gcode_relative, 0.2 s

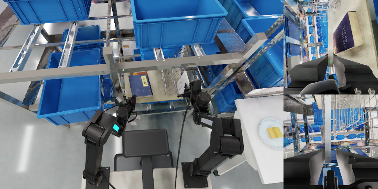R 467 -280 138, 93 10 -35, -8 99 8, 20. L 431 41 71, 88 -40 -27, -24 11 -96, 11. Camera 71 20 979, 38 -2 -92, -5 -100 0

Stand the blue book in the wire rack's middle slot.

T1 G91 G1 X0.0 Y0.0 Z0.0 A0.0 B0.0 C0.0 S19.5
T2 G91 G1 X0.0 Y0.0 Z0.0 A0.1 B0.1 C0.0 S0.0
